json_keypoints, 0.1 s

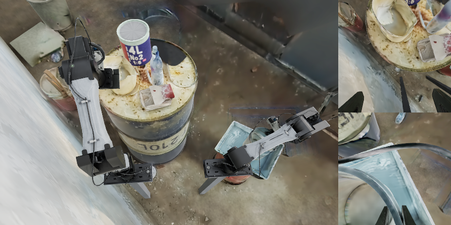R 233 -561 665, 52 30 -80, 47 -88 -2, 18. L 276 264 1188, 48 1 -88, -1 -100 -1, 92. Camera -198 48 1816, 46 -3 -89, -6 -100 -1
{"right": {"points": [170.7, -596.1, 760.6, 224.1, -543.8, 664.8, 242.2, -577.5, 664.2]}, "left": {"points": [218.5, 263.0, 1293.1, 275.9, 207.9, 1187.2, 276.7, 320.1, 1188.7]}}

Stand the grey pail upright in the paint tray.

{"right": {"points": [169.0, -601.8, 763.8, 233.3, -558.7, 671.5, 242.5, -576.4, 671.8]}, "left": {"points": [218.5, 263.0, 1293.2, 276.0, 207.9, 1187.4, 276.7, 320.1, 1188.8]}}
